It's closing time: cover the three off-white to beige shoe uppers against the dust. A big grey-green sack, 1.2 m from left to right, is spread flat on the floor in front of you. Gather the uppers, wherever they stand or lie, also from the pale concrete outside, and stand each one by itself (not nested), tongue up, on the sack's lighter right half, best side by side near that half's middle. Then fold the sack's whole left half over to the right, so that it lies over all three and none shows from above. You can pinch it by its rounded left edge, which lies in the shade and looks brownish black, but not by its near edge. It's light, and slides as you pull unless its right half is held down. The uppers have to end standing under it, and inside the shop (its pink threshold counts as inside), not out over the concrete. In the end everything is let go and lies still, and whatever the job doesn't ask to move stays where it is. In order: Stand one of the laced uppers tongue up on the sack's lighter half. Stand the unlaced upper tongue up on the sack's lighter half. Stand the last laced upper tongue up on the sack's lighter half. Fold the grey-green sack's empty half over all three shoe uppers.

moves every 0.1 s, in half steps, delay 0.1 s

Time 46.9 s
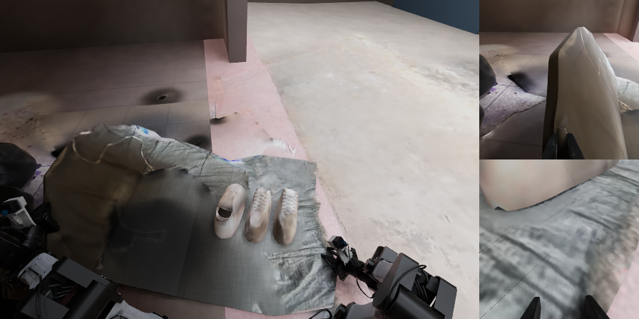C547 R579714325448557564577498564038 L345647342478505598598499522009

R497518486487500496500 L662388497514546499491
R497518486487500496500 L664392493510546500491
R497518486487500496500 L664402493506544499491
R497518486487502496500 L665408491502540500491
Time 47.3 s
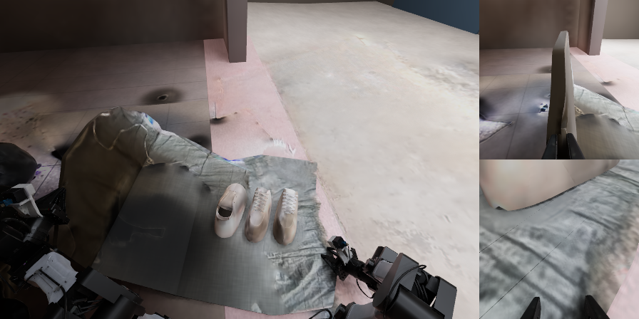C547 R579714325448557564576498564038 L371628342503498600600498497009

R497518486487500496500 L665418489498536500491
R499518486487500496500 L665424489494532501491
R499518486487500496500 L663432489492528502491
R497518486487500496500 L659434492490526502491
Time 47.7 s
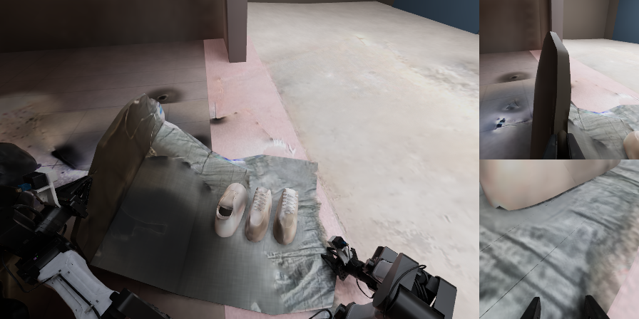C547 R579714325448557564576498564038 L401613341527500596596498473009

R497518486487500496500 L659446492489522504491
R499518486487502496500 L658456494487520505491
R499518486487502496500 L657472500486514511491
R497518486487500496500 L654480505487510515491
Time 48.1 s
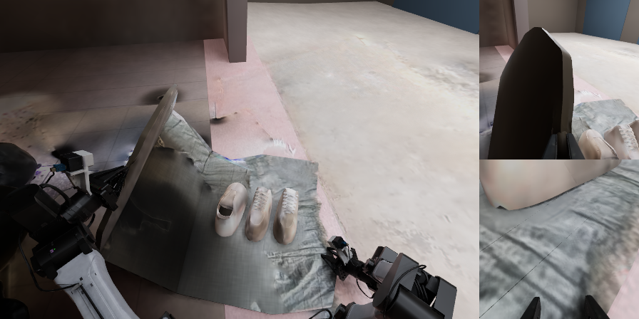C547 R579714325448557564576498564038 L431604340545506589589493455009

R499518486487500496500 L649496512487506519491
R499518486487502496500 L641506516490500522491
R500518488487502496500 L637510512493496526491
R500518488487502496500 L630506508495492527491
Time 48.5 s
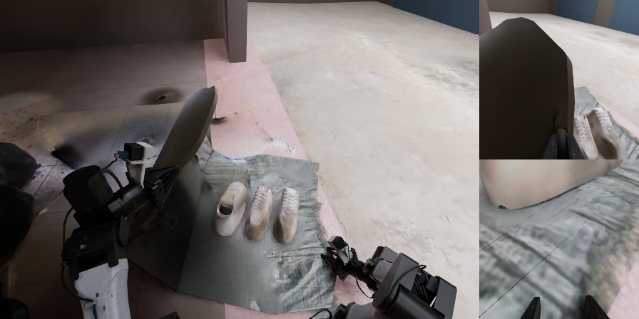C547 R579714325448557563576498564038 L465606338559520578581489442009

R500518488489502496500 L625506503499488527491
R500518488489502496500 L622508501503486524491
R500518488489500496500 L625530506500486520491
R500518488489500496500 L628542508498488519491
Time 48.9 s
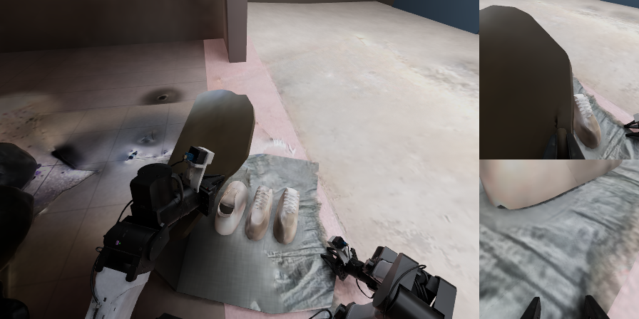C547 R579714325448557563576498564038 L492612334560533573579495438009

R500518488489502496500 L631554512497490515491
R502518487489502496500 L635564515496490513491
R502518487489502496500 L635578515494492513491
R502518487489502496500 L637592514492492514491
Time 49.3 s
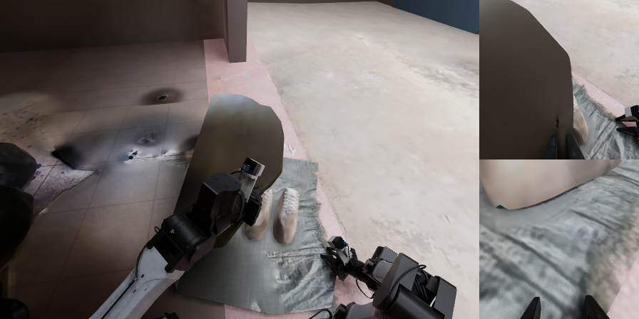C547 R579714325448557563576498564038 L516623332557543570578499437009

R502518487489502496500 L629606514490494512491
R502518487489500496500 L625614513488494512491
R502518487489502496500 L612624513488492510491
R502518487489502496500 L604630513488492510491
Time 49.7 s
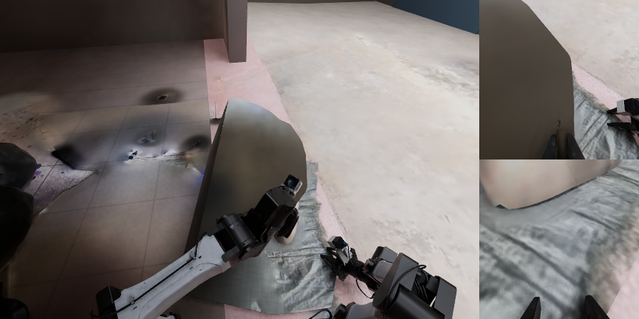C547 R579714325448557563576498564038 L537643331552556565577501437009

R502518487489502496500 L586622512489492508491
R502518487489500496500 L572616513491492508491
R502518487489500496500 L556604514493492505491
R502518487489502496500 L545598514493492505491
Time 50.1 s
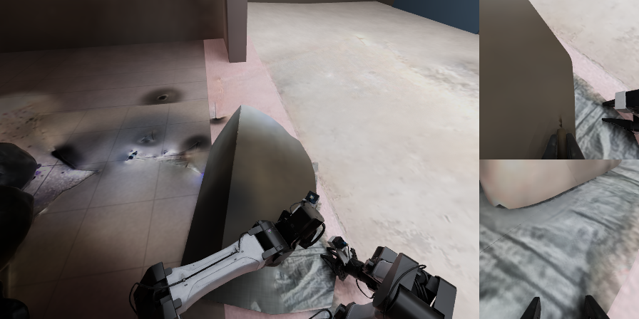C547 R579714325448557563576498564038 L549662330547565560578501438009

R502518487489502496500 L533588514493492505491
R502518487489502496500 L527582513495494505491
R502518487489502496500 L519564513497494505491
R502518487489502496500 L513550514
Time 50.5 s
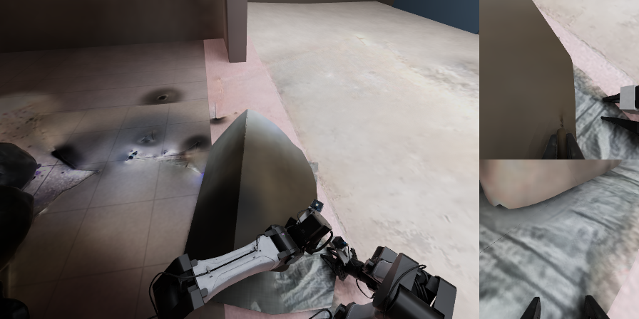C547 R579714325448557563576498564038 L553673330544569558579501439009

R502518487489502496500 L509534513
R502518487489502496500 L505526513
R502518487489502496500 L503524514
R502518487489502496500 L503524514
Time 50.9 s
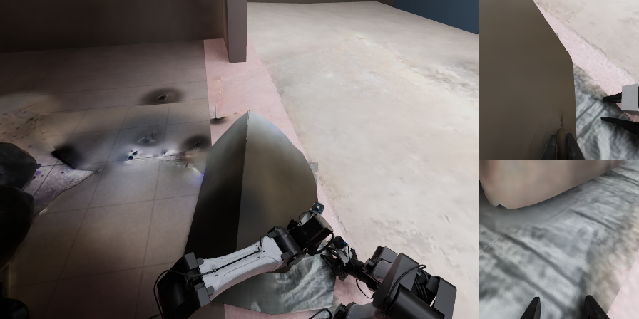C547 R579714325448557563576498564038 L554675330544569558579501439009

R502518487489502496500 L501524514
R502518487489502496500 L500520512
R502518487489502496500 L504510511
R502518487489502496500 L508500511
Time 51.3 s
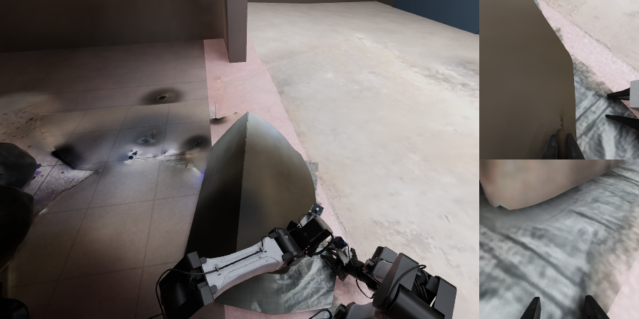C547 R579714325448557563576498564038 L553678330541571558579503439009

R502518487489502496500 L508496509503498493491
R502518487489502496500 L510492508503498493491
R502518487489500496500 L511492506503498493491
R502518487489502496500 L511488506503498493491
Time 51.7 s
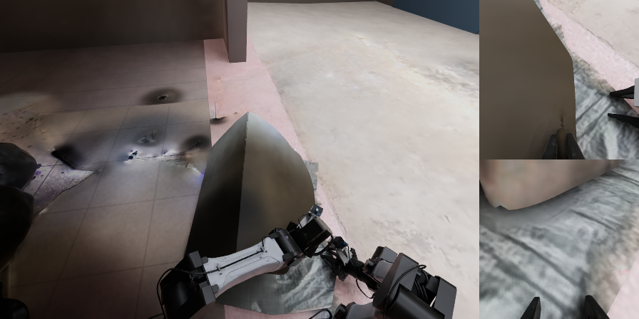C547 R579714325448557563576498564038 L553679330540571557580504439009

R502518487489502496500 L511488506503498493491
R502518487489502496500 L509486506503498493491
R502518487489500496500 L509486506503498493491
R502518487489500496500 L509486506503500493491
R502518487489502496500 L509486506503500493531
R502518487489502496500 L509486506503500493531
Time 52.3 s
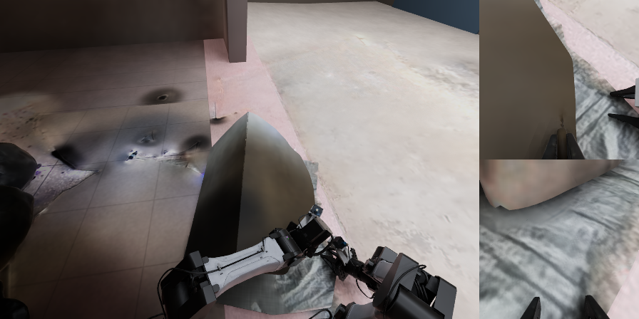C547 R579714325448557563576498564038 L554679330541571557580503440016

R500518488489500496500 L507488503503500495523
R502518487489502496500 L489496496
R502518487489502496500 L482502493498500511500
R502518487489502496500 L482502493498500511500
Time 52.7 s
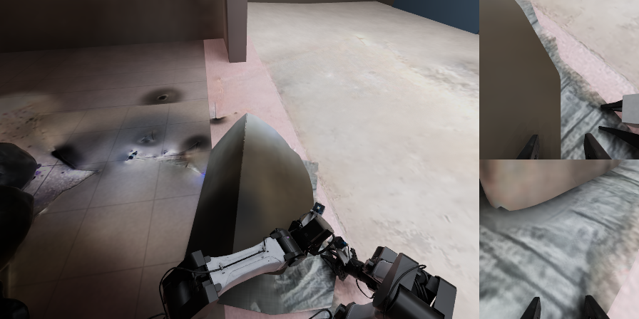C547 R579714325448557563576498564038 L557678332545567559580498440039

R498512492489502496500 L482494493498500511500
R495506495489502496500 L482484493500500508500
R492488502489502496500 L482460489
R489470508489500496500 L479442484
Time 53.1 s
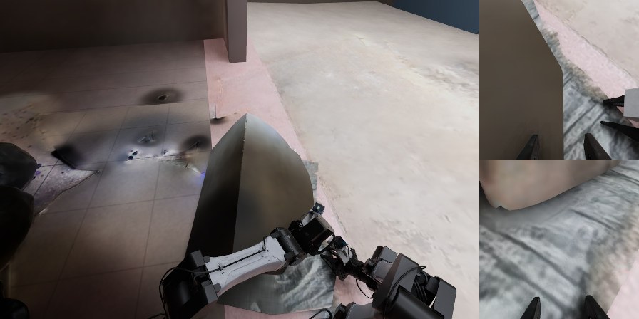C547 R579714325449559562576497564038 L556678331543570557580500440039

R507442507492502500500 L471418475
R528414507495502505500 L463400466
R556388516503502507500 L449390449
R573376519511500506500 L439394438
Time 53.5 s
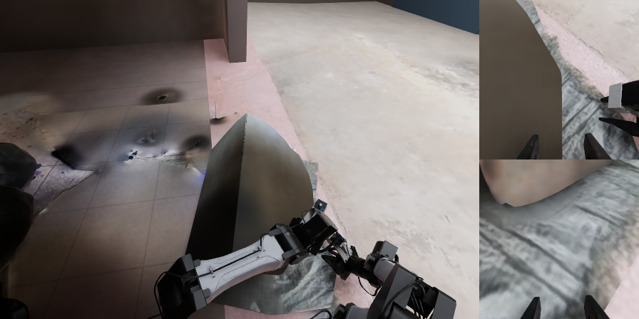C547 R582707324451566557577502564038 L554665327544569557579500439039

R574376514511498506500 L427404428
R571380509510496508500 L423412425501496504500
R563388508512494510500 L426424433501494506500
R557396509512496510500 L430436442501494506500
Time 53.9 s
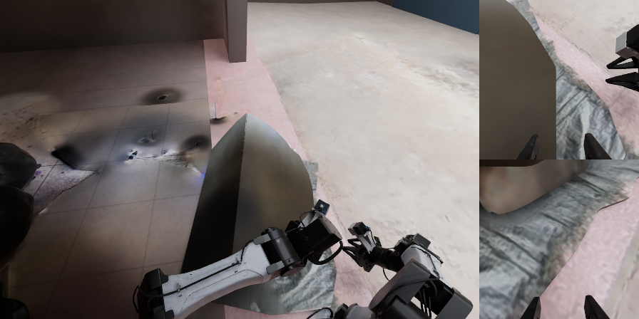C547 R597693326452567557577501563038 L546650315546568557578499438039

R536416509512496508500 L442456462501492506500
R522430510514498508500 L450474475500492508500
R510446510513498506500 L463486489499494506500
R507456513513502504500 L473490495501494506500
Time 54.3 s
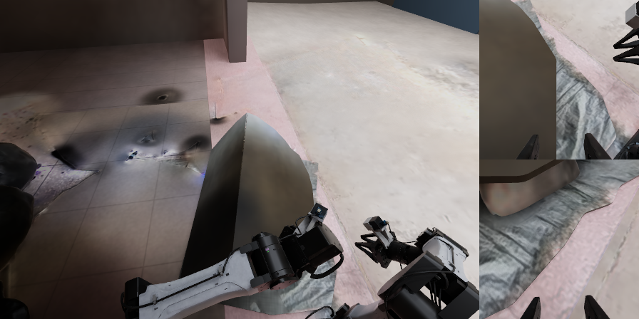C547 R601686325449566555576504565038 L542644310545569557579500438039

R507462517515502501500 L477494498503496504500
R510464519516504501500 L482492499
R512464520516504501500 L484490499
R512464520516504499500 L484490499
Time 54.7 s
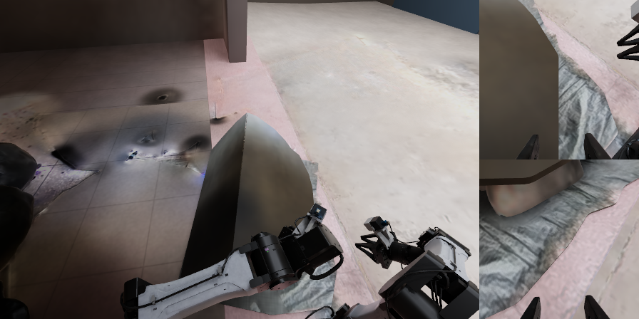C547 R601686324448566554575505566038 L541645310543570557579501439039

R512466520516504501500 L486490501
R507472517515504501500 L488494500
R502480512511504502500 L494500501
R500486508507502503500 L498504500
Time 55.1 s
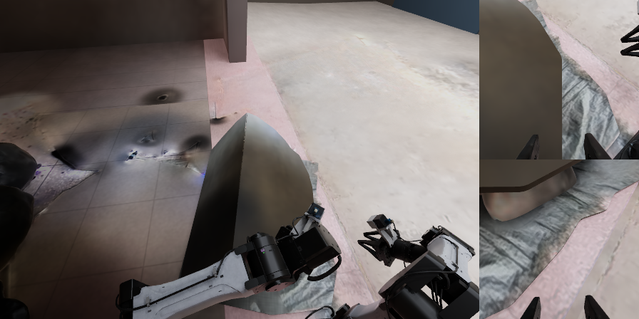C547 R602683326449563558576502565038 L539643310543569559580501440039

R499490504 L500506500
R500494502 L500506500
L502506500
L502506500
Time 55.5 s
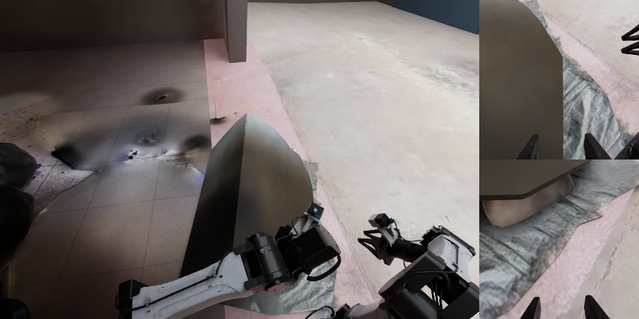C547 R602682327449562560576501565038 L539643310543569559580502440039

L502506500
L502506500
L502506500
L500506500
L502504500
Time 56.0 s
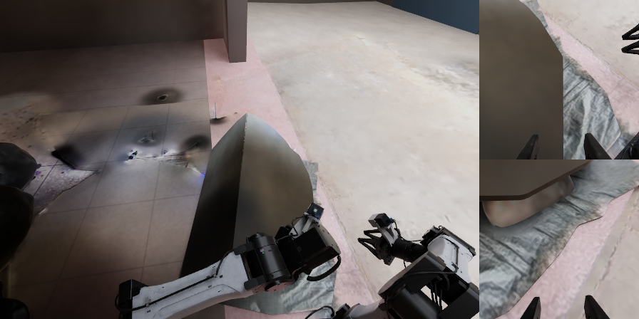C547 R602681327449562560576500565038 L539643310543569559580502440039

hold
hold
hold
hold
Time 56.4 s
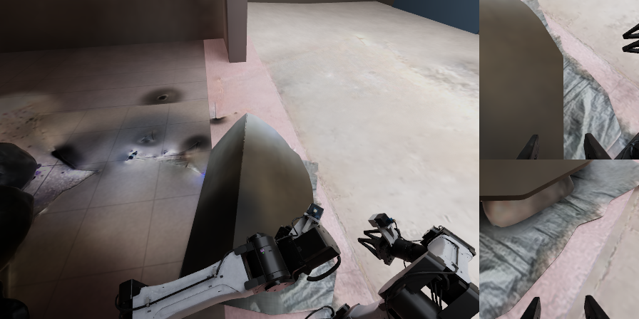C547 R602681327449562560576501565038 L539643310542569559580502440039

hold
hold
hold
hold
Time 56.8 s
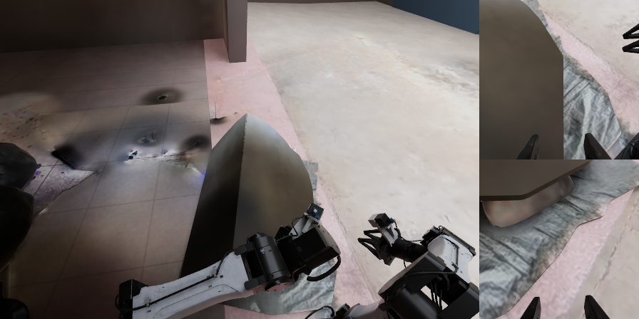C547 R602681327449562560576501565038 L539643310542569559580502440039

hold
hold
hold
hold
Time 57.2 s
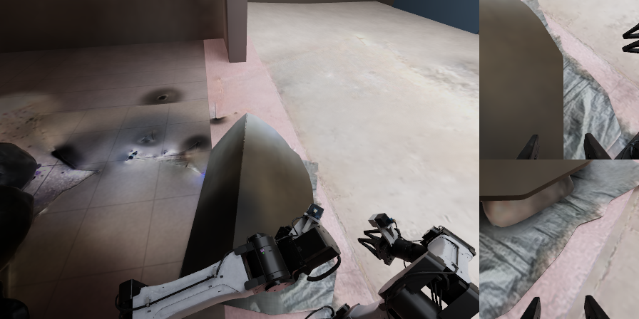C547 R602681327449562560576501565038 L539643310542569559580502440039

hold
hold
hold
hold
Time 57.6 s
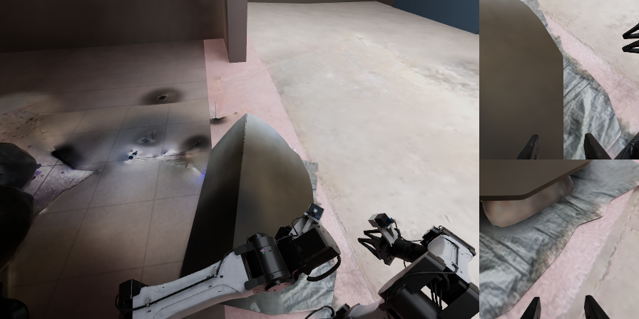C547 R602681327449562560576501565038 L539643310542569559580502440039

done
